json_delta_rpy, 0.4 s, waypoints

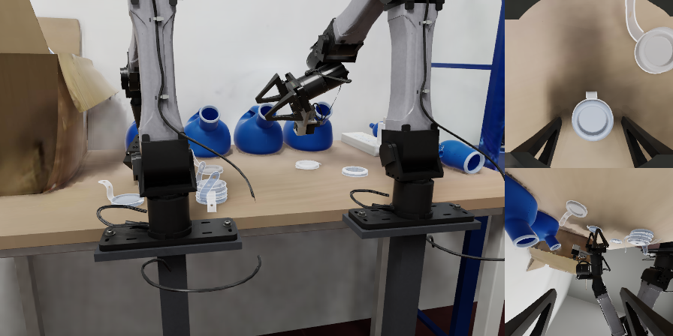R 328 -18 169, 9 90 -43, -95 -5 -30, 90. L 337 226 22, 38 -11 -92, -25 -97 1, 89. Camera -577 173 276, 95 -17 -26, -17 -98 0

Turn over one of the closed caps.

{"right": {"position": {"x": 0.1, "y": 0.0, "z": 0.1}, "rotation": {"roll": 0.0, "pitch": -0.1, "yaw": 0.0}}, "left": {"position": {"x": -3.3, "y": -1.1, "z": -6.8}, "rotation": {"roll": 0.0, "pitch": -0.5, "yaw": -0.3}, "grip": 0.93}}
